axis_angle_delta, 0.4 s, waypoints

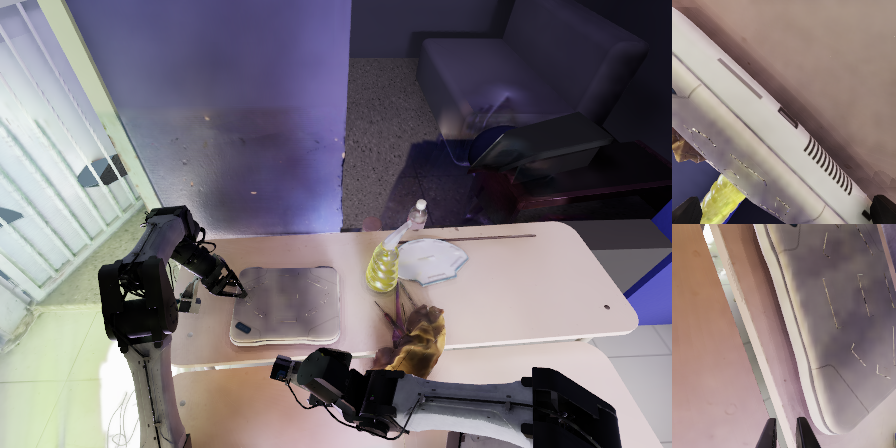R 199 14 65, 64 38 -67, 77 -30 57, 13. L 397 204 49, -17 -66 -73, 72 42 -55, 95. Camera -92 -4 800, 68 -5 -73, -5 -100 2

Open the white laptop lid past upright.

right position: 1.4 0.7 2.4; rotation: -0.32 -0.93 -0.19 10.0; gripper: 1.8
left position: 0.7 1.4 0.8; rotation: -0.39 -0.51 0.77 5.8; gripper: 9.4
